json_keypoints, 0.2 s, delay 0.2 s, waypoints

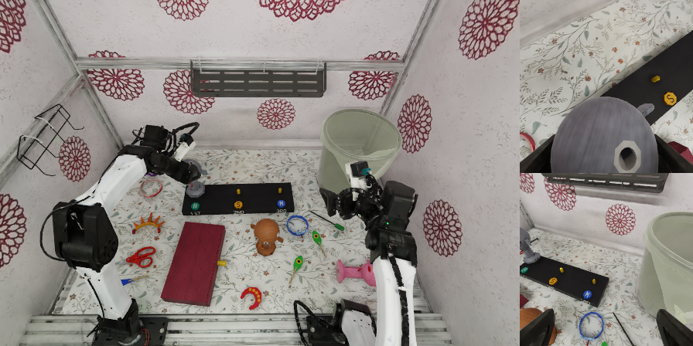R 298 -284 309, 87 37 -33, 39 -92 0, 95. L 465 184 180, 46 -38 -80, -57 -82 6, 83. Camera -134 -58 887, 64 -1 -77, -1 -100 1
{"right": {"points": [193.9, -328.6, 348.3, 275.5, -231.1, 309.2, 320.8, -336.6, 309.1]}, "left": {"points": [410.0, 229.1, 277.0, 435.2, 141.2, 183.7, 494.3, 225.8, 177.2]}}

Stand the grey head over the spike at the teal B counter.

{"right": {"points": [192.9, -328.3, 350.7, 274.2, -231.0, 310.7, 319.6, -336.2, 311.3]}, "left": {"points": [412.2, 228.9, 275.1, 440.9, 145.8, 181.2, 492.8, 221.6, 175.2]}}
